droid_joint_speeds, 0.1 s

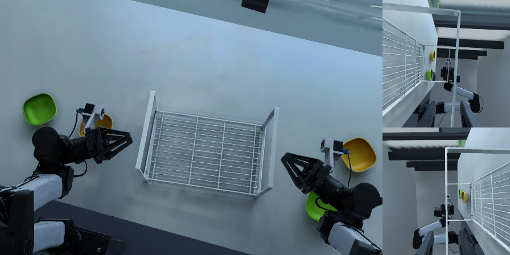R joints -8 96 25 70 -74 89, 325 -192 170, 41 91 0, -1 0 -100, 32. L joints 14 82 14 62 75 -86, 278 209 164, 47 -88 -4, 6 -1 100, 32. Camera 59 -15 1057, 31 8 -95, 25 -97 0

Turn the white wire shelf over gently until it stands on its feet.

[0.00, 0.00, 0.00, 0.00, 0.00, 0.00, 0.65, 0.02, 0.00, 0.00, 0.01, 0.00, -0.01, 0.65]
